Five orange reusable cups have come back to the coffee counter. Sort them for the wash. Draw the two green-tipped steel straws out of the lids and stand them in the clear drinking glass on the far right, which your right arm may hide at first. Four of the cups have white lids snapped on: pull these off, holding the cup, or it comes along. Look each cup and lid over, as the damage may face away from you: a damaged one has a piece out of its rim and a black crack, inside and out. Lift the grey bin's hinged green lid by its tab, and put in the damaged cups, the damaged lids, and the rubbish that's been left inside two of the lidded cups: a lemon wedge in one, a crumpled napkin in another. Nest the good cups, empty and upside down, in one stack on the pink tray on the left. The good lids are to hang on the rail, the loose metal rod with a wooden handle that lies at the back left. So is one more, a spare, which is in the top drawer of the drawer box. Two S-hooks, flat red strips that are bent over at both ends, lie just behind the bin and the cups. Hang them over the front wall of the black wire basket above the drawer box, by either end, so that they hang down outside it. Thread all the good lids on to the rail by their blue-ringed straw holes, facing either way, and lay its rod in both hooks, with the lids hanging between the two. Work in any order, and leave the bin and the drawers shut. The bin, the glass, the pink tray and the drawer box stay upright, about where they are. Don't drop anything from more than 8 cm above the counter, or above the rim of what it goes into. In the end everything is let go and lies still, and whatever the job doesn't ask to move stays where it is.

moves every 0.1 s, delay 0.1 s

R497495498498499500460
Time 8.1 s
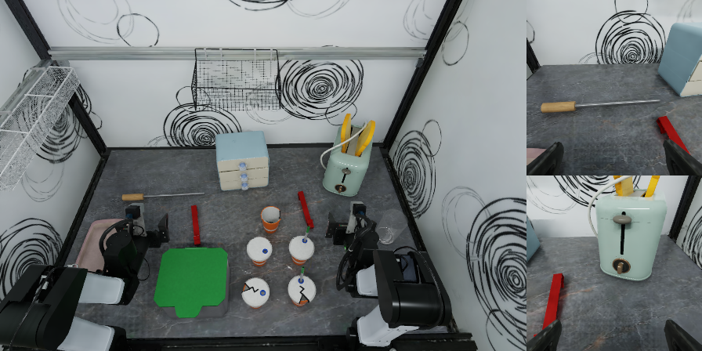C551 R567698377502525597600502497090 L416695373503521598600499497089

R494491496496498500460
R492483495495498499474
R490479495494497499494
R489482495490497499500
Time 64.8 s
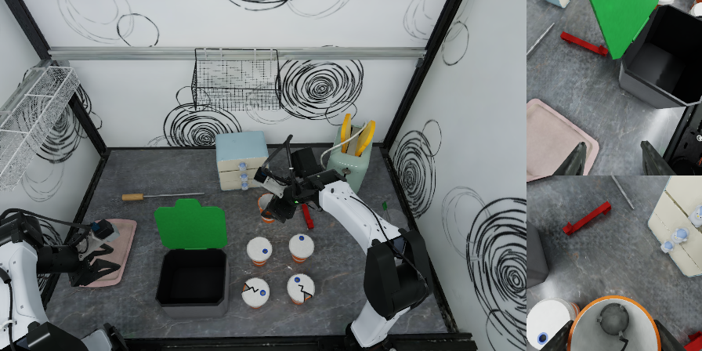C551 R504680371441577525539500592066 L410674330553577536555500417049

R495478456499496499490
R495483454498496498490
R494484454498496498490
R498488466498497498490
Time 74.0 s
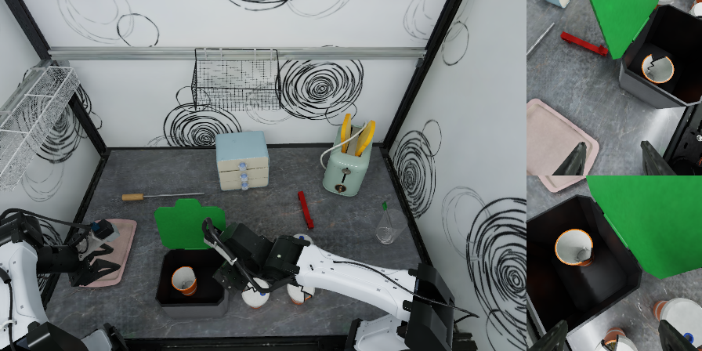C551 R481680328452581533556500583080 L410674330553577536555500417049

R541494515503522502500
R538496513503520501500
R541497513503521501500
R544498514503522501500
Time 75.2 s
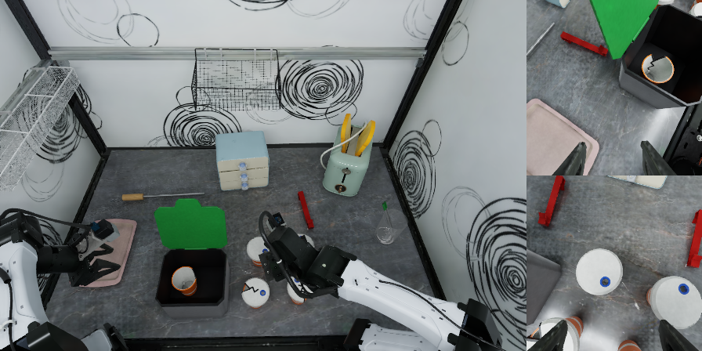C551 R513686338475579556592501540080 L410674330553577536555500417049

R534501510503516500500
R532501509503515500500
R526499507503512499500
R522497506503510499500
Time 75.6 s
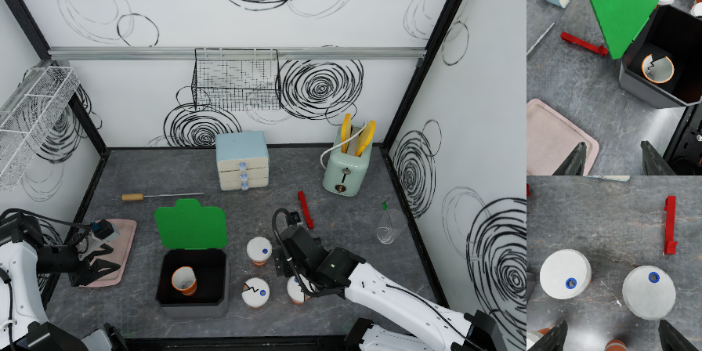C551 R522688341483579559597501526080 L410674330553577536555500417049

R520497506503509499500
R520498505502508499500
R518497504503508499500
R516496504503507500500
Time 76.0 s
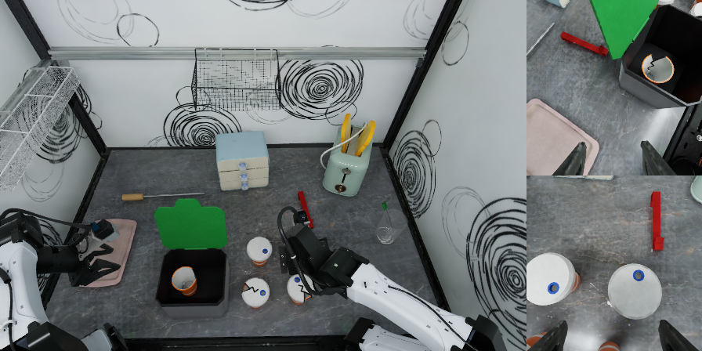C551 R526689342487579561598501519080 L410674330553577536555500417049

R516496504503507500500
R516496504503507499500
R513496504503505499500
R510495503503504499500
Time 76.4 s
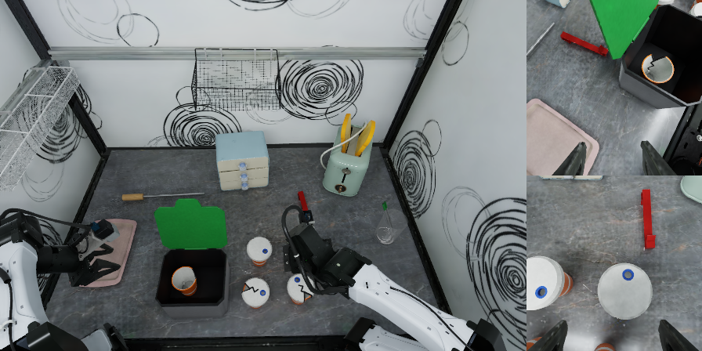C551 R528690343490578561599501515080 L410674330553577536555500417049

R509494503503503499500
R507493502503503500500
R507493502503503500500
R507493502503503500500
R507494502503502499500
R507494502503502499500
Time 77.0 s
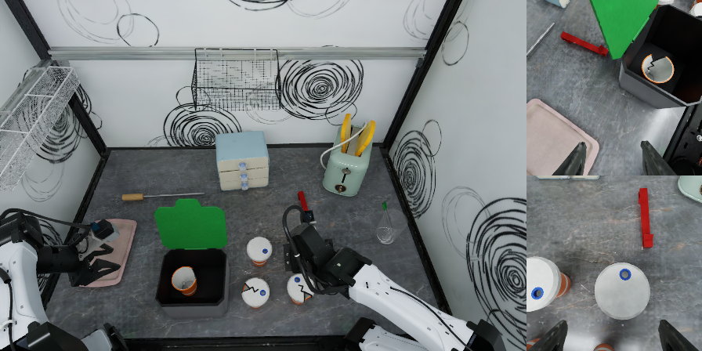C551 R529690343491578561599501513080 L410674330553577536555500417049

R506495502503502499500
R506496502502502499500
R505497501
R505496501
R505496501
R505496501
R505496501
R505496501
R505496501
R504497501
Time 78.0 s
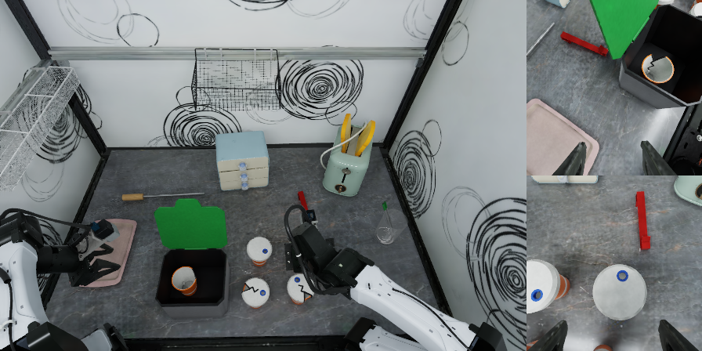C551 R530689343491577563599502512080 L410674330553577536555500417049

R503499500
hold
hold
hold
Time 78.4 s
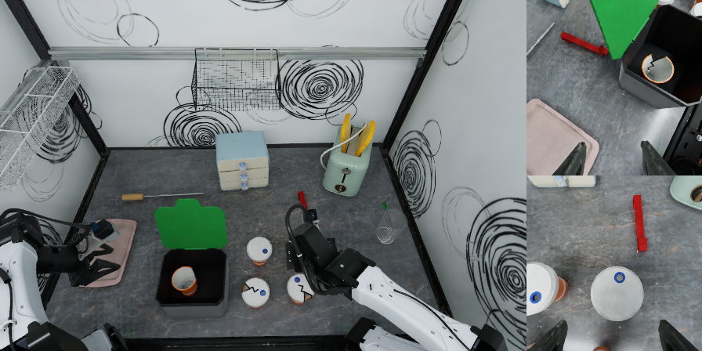C551 R530688344492577564599501511080 L410674330553577536555500417049

R501504504500497499510
R500507509500494499510
R498512517500490499505
R492515523500486501500
R488518523500484501500
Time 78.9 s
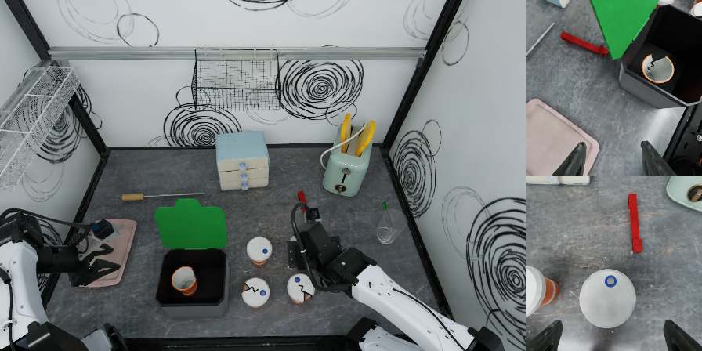C551 R533691347493577563599499512089 L410674330553577536555500417049

R485518520501484502500
R484511514502486503500
R485509510503489503500
R487508507503492503500
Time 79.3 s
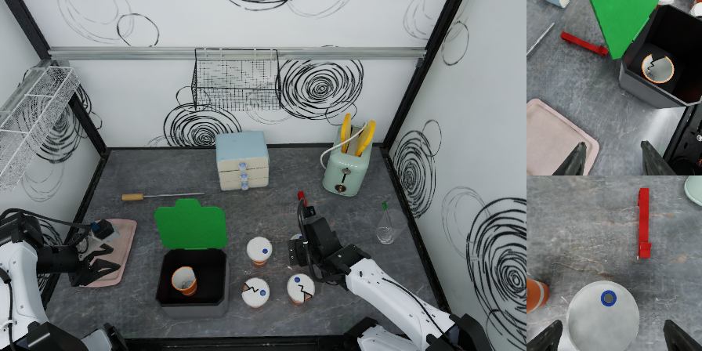C551 R533697351488579561598499521089 L410674330553577536555500417049

R489510505502494503500
R491510505501496502500
R492506505501496502500
R492505505502497502500
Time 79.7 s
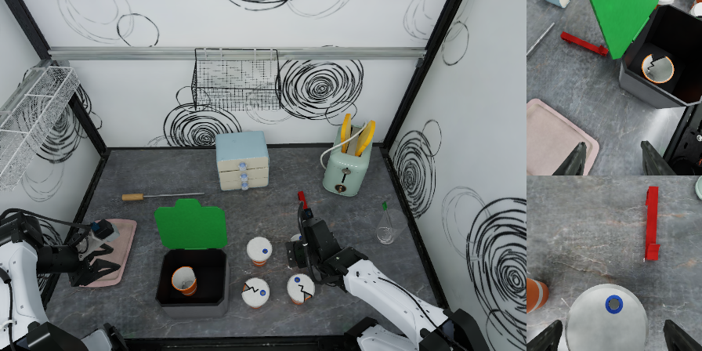C551 R532701352485578561597499525089 L410674330553577536555500417049

R493506503502497502500
R493508503501497502500
R493508503501497502500
R493504503501497502500
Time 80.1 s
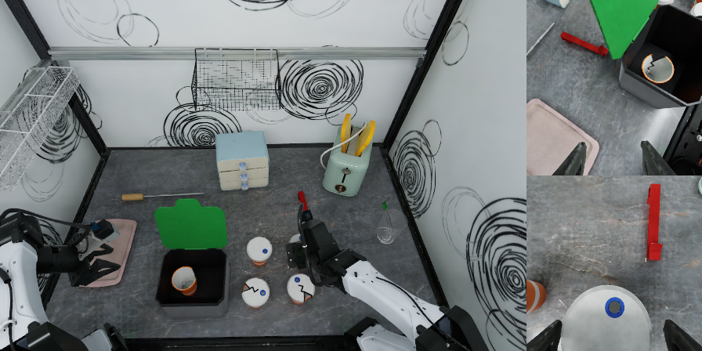C551 R532703352485578561597499525089 L410674330553577536555500417049

R493501503501497502500
R493500503501497502500
R493500502501497502500
R493500502500497502500
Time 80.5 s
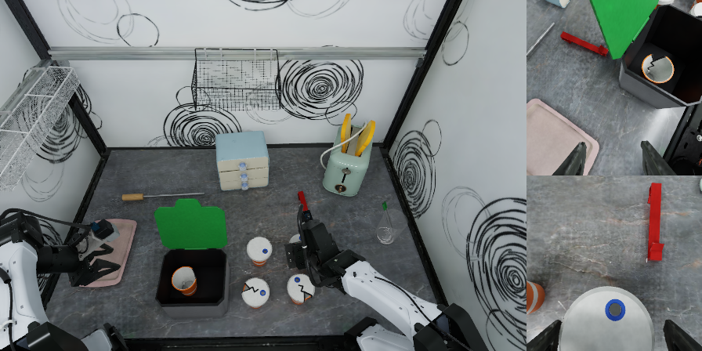C551 R532703352485577562597499525089 L410674330553577536555500417049

R494501502500497502500
R494501502500497501500
R494501501500497501500
R494501501500497501500
R494501502500497501500
R494500502500497501500
R494501502500497501500
R494500502500497501500
R494500501500497501500
R494500502500497502500
R494500502500497502500
R494500502500497502500
R494500502500497501500
R494500502501497501500
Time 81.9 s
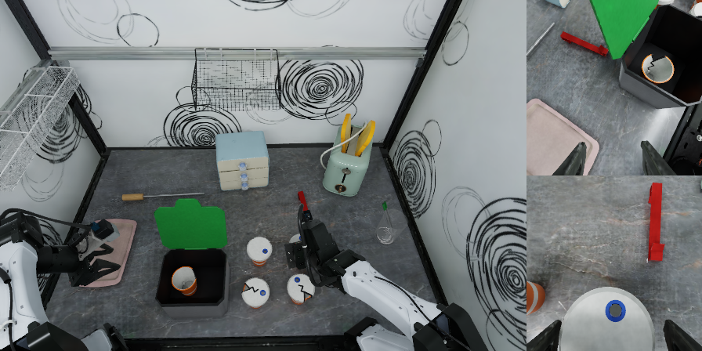C551 R531703352484577561597500525089 L410674330553577536555500417049

R494500502
R495499502
R495500501
R495500500
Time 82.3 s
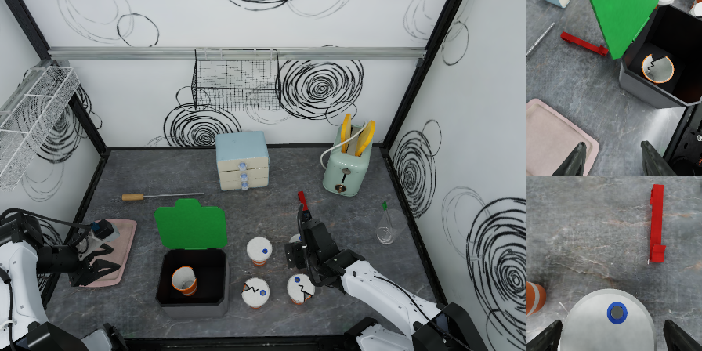C551 R531703353484577562597500526089 L410674330553577536555500417049

R495500500
R496500500
R496500501
R496500501
R496500500
R496500500
R496500500
R496500500
R496500500
R496501500
R497501500
R498501500
R498501500
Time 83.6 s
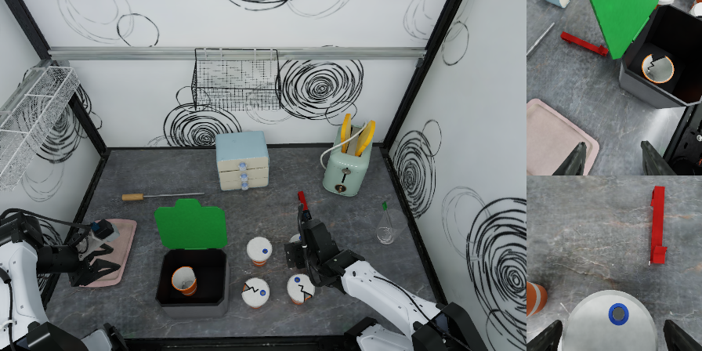C551 R531703353483577562597500526089 L410674330553577536555500417049

R498501500
R498501500
R498501499
R498501499
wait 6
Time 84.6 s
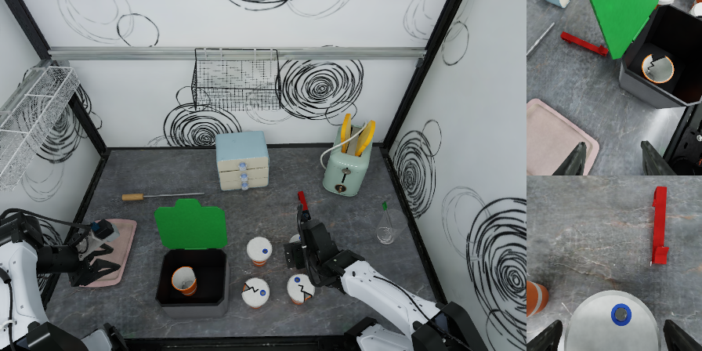C551 R530703353483577562596500527089 L410674330553577536555500417049

hold
R500500500499500500471 L508501499500502498540
R500500500499500500471 L516501498500505495540
R500500500500500500484 L527503497501509491522
R501500501500500500487 L537504497501513488500
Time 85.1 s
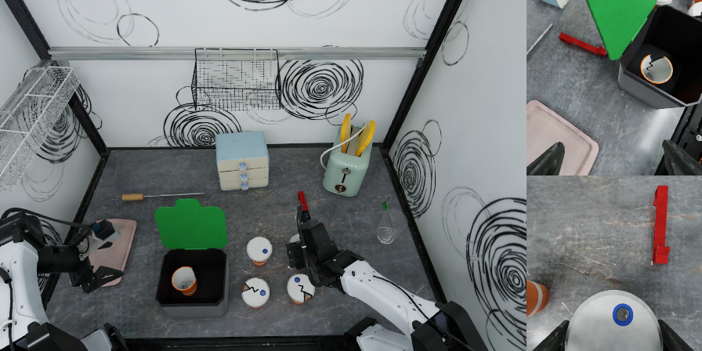C551 R530704353482577561596500527074 L411674330555576534554500416088

R501494501500500500487 L546503496502515484500
R501488501500500500487 L549501497503516482500
R501486501 L539499498503511484500
R501476501 L539496499504510483500
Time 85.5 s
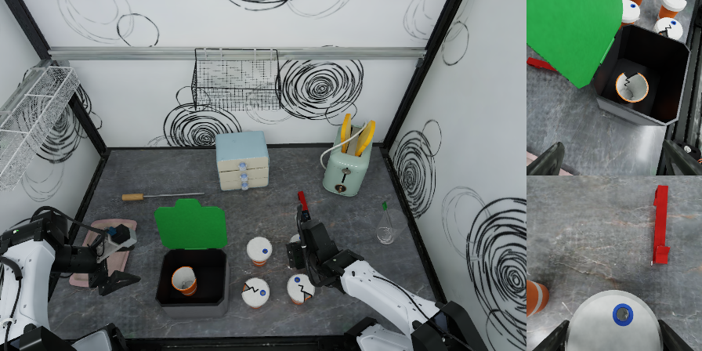C551 R530704352483577561596500527074 L424677328569569524538493408088

R501466502 L543494499504510482500
R500464503 L540494498503509483500
R501458502 L540491499503508482500
R502456499 L541488500504507480500
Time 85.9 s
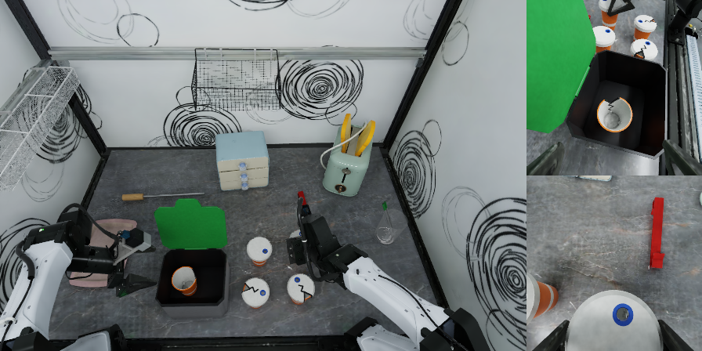C551 R529696353482577561596501527074 L436677327580558516525491404088

R503459499 L538488499504506481500
R501456497500501502490 L537486500504505480500
R501457492498501504490 L537483501504504480500
R497456487497501508490 L536482501504504480500
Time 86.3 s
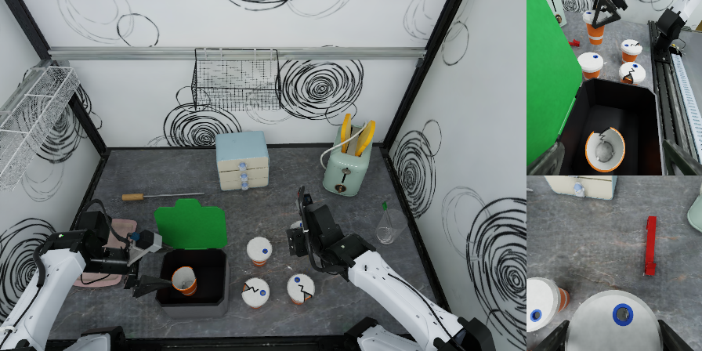C551 R529685354481576562596501528074 L447675326589545511517491402088

R493456484497502513490 L532481502504503481500
R490460479496503518490 L527480504504501483500
R487462477495503521490 L525480505504501484500
R486461476495503523490 L523480505504501485500
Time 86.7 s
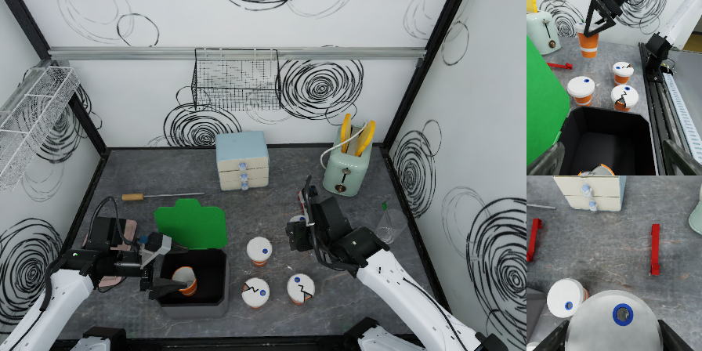C551 R526673350473575560596513527074 L456672324595531509512491401088

R485459477495503524490 L521480505504501486500
R484458477495502524490 L520479505504501486500
R483458477495502524490 L520477503505500487500
R483458477495502525490 L521476503506500486500
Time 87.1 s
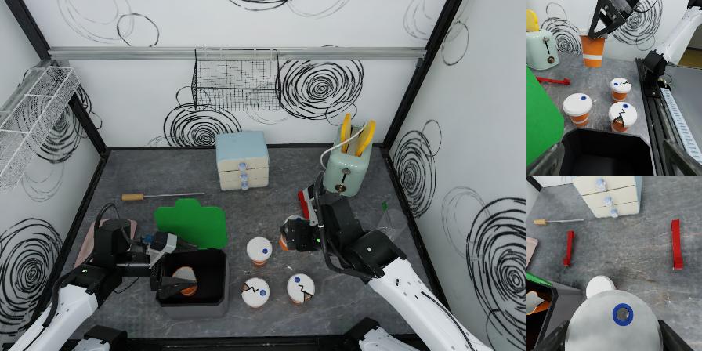C551 R522664344458570558591534524074 L462670324598520508511490401088

R484457478495503525490 L521475503508499486500
R485456478495503525490 L521474505508497486500
R485455478495503526490 L521472506509495485500
R485455478496503526490 L523468506509494483500
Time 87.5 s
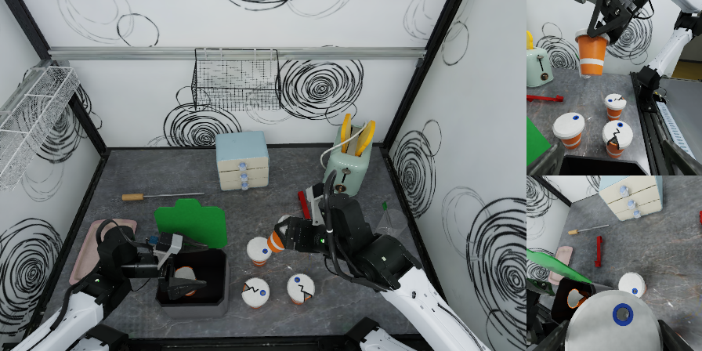C551 R516654338445562555581555520074 L469666323599508506507491401088

R486455479496504525490 L524467506509493481500
R487455483498504524490 L526463505509492478500
R488454487499504523490 L526459505510491476500
R493461493500504518490 L520460504510491477500
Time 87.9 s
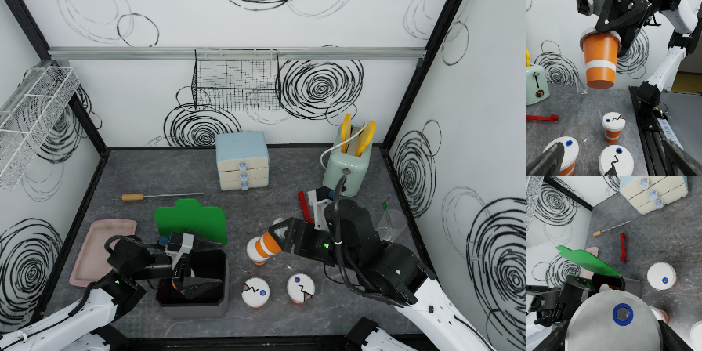C551 R512646331434554552569571515074 L479663323600497506506492400088

R496466496501504515490 L511461505510491479500
R498471499502504511490 L505466504508492483500
R499474498503503510490 L503471503507493485500
R500474499504503509490 L503476501506495487500
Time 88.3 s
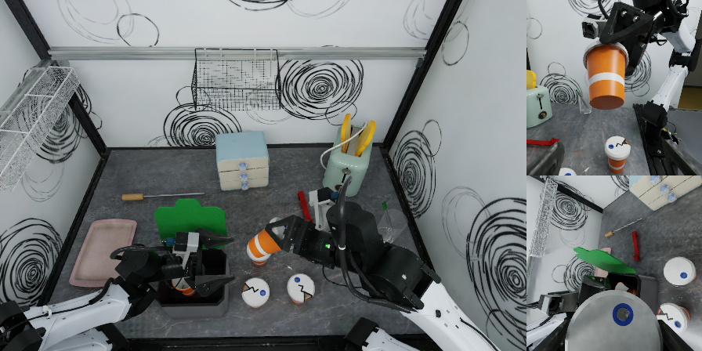C551 R509642329429549551562578511074 L484657323598483509509496400088

R501475500505503508490 L501480502505495490500
R500474500505502508490 L501480501504496490500
R500472499505502509490 L503479500505496490500
R500473499505502508490 L503481500504497491500
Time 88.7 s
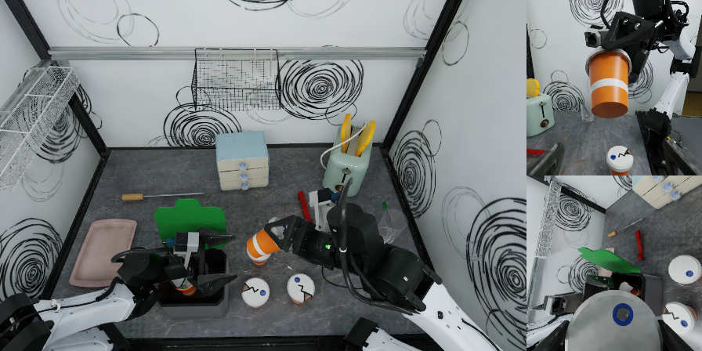C551 R509641328428547551559580510074 L486655324597478511511497401088

R501474499505502508490 L501483501504496492500
R502476501505502507490 L498481501504496492500
R503477502505503506490 L498482501504497493500
R503478502505503506490 L498484501503497494500
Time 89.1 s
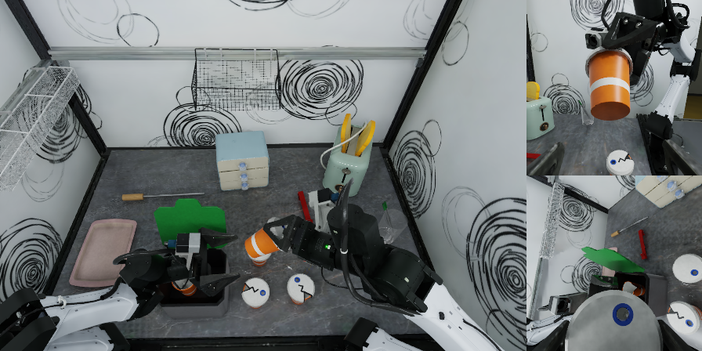C551 R508640328427546551558581509074 L487654324596476512511498401088

R503478502505502505490 L498485501503498494500
R503478501505502505490 L498485501503498494500
R503478501505502505490 L498485500503498494500
R503479501505502505490 L498485500503498494500
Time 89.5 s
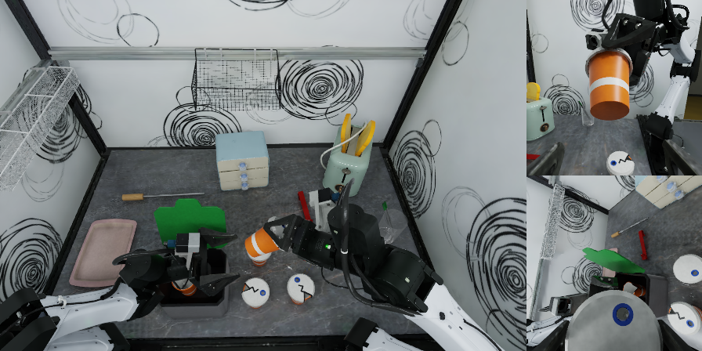C551 R508639328427545552557581509074 L487654324596475512511498401088

R503480501505502505490 L498485501503498494500
R503480501505502505490 L498486501503498495500
R503480501505501505490 L498486501503497495500
R503480501505501505490 L499486500503498495500
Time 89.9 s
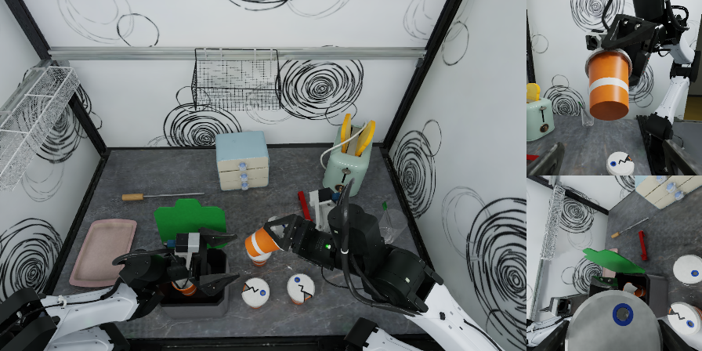C551 R508639328428545552557581509074 L487654324596475512511497401088

R503480501505501505490 L499486500503498495500
R502480500505501505490 L498486501503497495500
R502480500505501505490 L498486501503498495500
R502481500505501504490 L498486501503498495500
R502484501504502504490 L498486500503498495500
R502485501504501504490 L499486500503498495500
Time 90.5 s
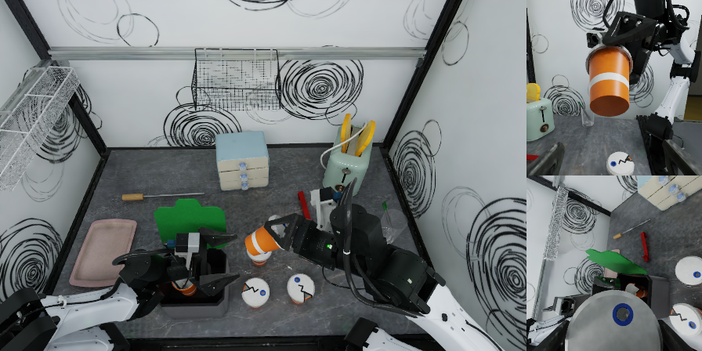C551 R508638328427544552556582510074 L487654324596475512511497401088

R502486501503501503490 L499486500503498495500
R502487501503501503490 L498486501503498495500
R502487501503501503490 L498486501503498495500
R502488501503501503490 L498486500503498495500
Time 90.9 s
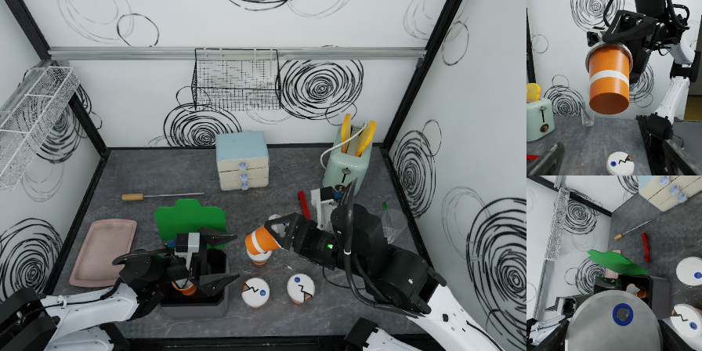C551 R508637328427543553556582510074 L487654324596475512511497401088

R502488501503501503490 L499486500503498495500
R501488501503501503490 L499486500503498495500
R501488501503501503490 L498486501503498495500
R502488501503501503490 L498486501503498495500
R502488501503501503490 L498486500503498495500
R502488501503501503490 L499486500503498495500
R502488501503501503490 L499486500503498495500
R502488501503501503490 L498486501503498495500
R493494499503501503490 L498486501503498495500
R485500498502500504490 L498486500503498495500
R477506497501500504490 L499486500503498495500
R476512500500501504490 L499486500503498495500
R482508503501503504490 L498486500503498495500
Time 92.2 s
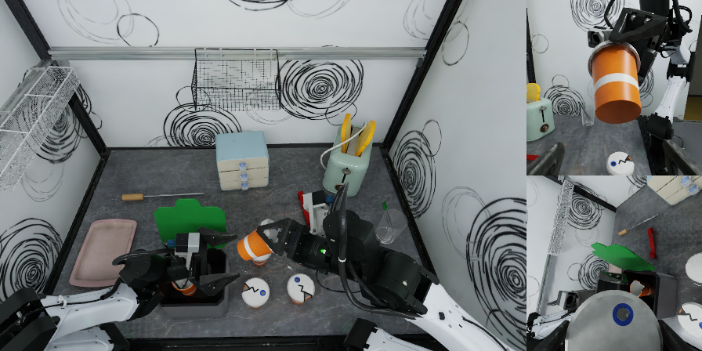C551 R503638325424542550554583513074 L487654324596475512511497401088

R485506506501504504490 L498486501503497495500
R487503506502505503490 L498486500503498495500
R488503505502504503490 L498486501503498495500
R489502504502504503490 L498486501503498495500
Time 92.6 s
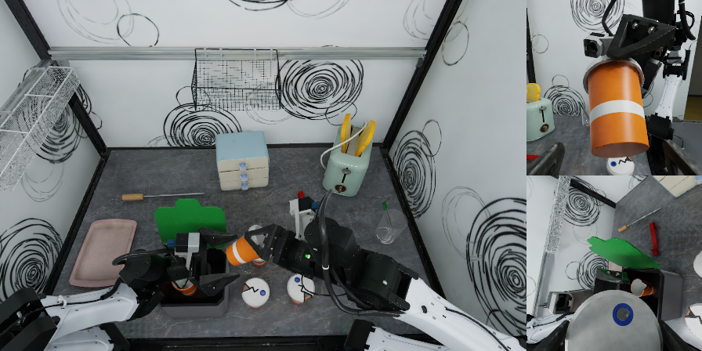C551 R497643325424542549554583512074 L487654324596475512511497401088

R492502505501504502490 L499486500503498495500
R493502504501504502490 L499486500503498495500
R494502504501503502490 L498486500503498495500
R494503504501503502490 L498486501503498495500
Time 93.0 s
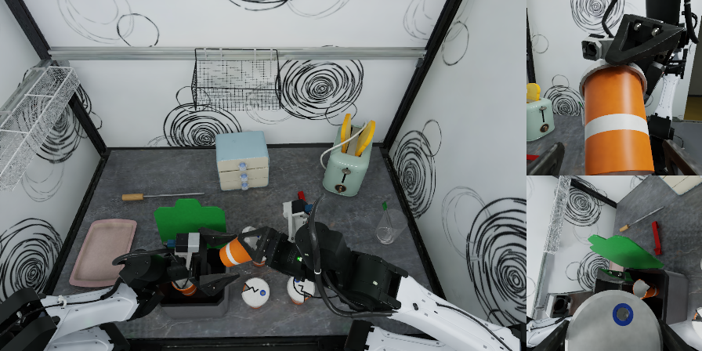C551 R494644325424541550553584512074 L487654324596475512511497401088

R493503504501503502490 L498486501503498495500
R495502503501503501490 L499486500503498495500
R497500503501503501490 L499486500503498495500
R500499504501503501490 L499486500503498495500
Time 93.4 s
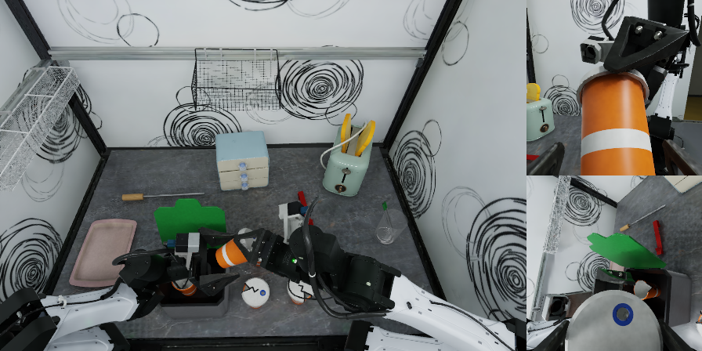C551 R492645325424541550553584512074 L487654324596475512511497401088

R501499504501502501490 L498486500503498495500
R501499503 L498486501503498495500
R501499503 L498486501503498495500
R501499503 L498486500503498495500
R501499503 L499486500503498495500
R501499503 L499486500503498495500
R500499503 L498486501503498495500
R500499503 L498486501503498495500
R501499503 L498486501503498495500
R501499503 L499486500503498495500
R501499503 L499486500503498495500
R501499503 L498487500503498495500
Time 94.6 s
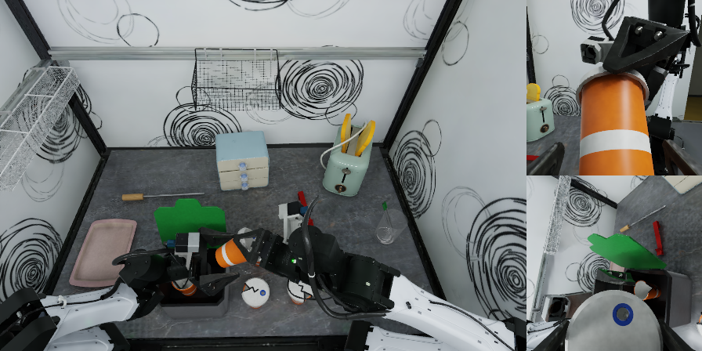C551 R492645325424541551553584512074 L487653324596475512512498401088

R501499503 L498488500503498495500
R501499503 L499488500503498495500
R500499503 L499489500502498496500
R500499503 L499490500502498496500
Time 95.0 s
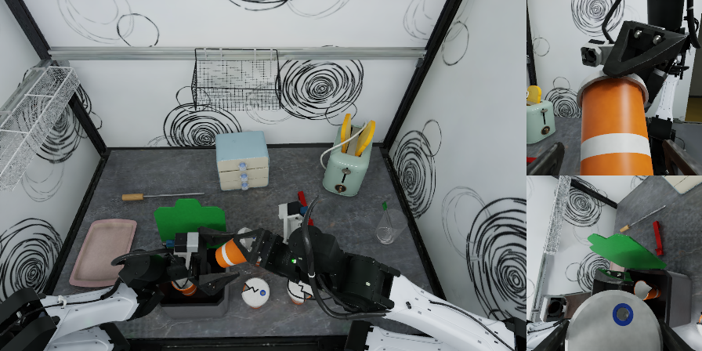C551 R492645325424541551553584512074 L486652324596474512512498401088

R500499503 L499491500502498496500
R501499503 L499491500502498496500
R501499503 L499491500502498496500
R500499503 L499491500502499497500
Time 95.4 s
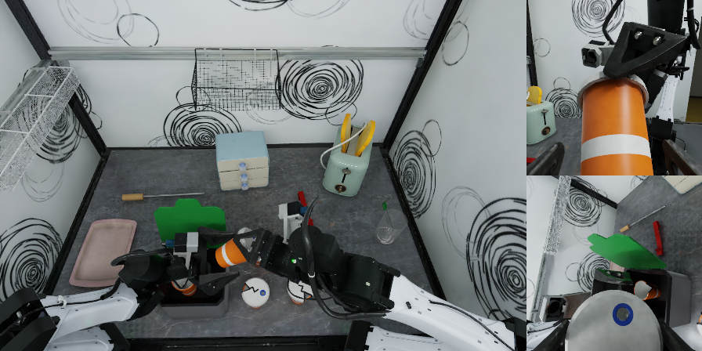C551 R492645325424541551553584512074 L486652324596473512512498401088

R500499503 L499491500502499497500
R501499503 L499491500502499497500
R501499503 L499492500502499497500
R501499503 L499491500502499497500
R500499503 L499491500502499497500
R500499503 L499491500502499497500
R500499503 L499491500502499497460
R501499503 L499491500502499497460
R501499503 L499492500502499497460
L499494500501498497477
